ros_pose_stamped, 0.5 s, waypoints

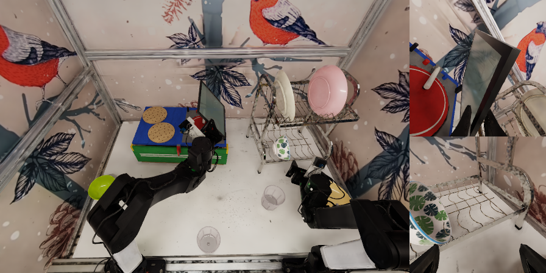R 350 -365 111, 91 -33 -24, -36 -93 -7, 90. L 452 40 280, 99 -16 5, -14 -59 79, 15. Camera -48 61 797, 64 0 -77, -1 -100 -1
right_pose: {position: {x: 0.3501, y: -0.3654, z: 0.1107}, orientation: {x: 0.771, y: -0.164, z: 0.610, w: 0.086}}
right_gripper: {position: 0.0904}
left_pose: {position: {x: 0.4522, y: 0.0398, z: 0.2795}, orientation: {x: 0.638, y: 0.256, z: 0.623, w: 0.373}}
left_gripper: {position: 0.0149}

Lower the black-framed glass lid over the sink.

right_pose: {position: {x: 0.3501, y: -0.3654, z: 0.1109}, orientation: {x: 0.770, y: -0.164, z: 0.610, w: 0.086}}
left_pose: {position: {x: 0.4556, y: 0.0870, z: 0.2182}, orientation: {x: 0.589, y: 0.452, z: 0.517, w: 0.426}}
left_gripper: {position: 0.0144}
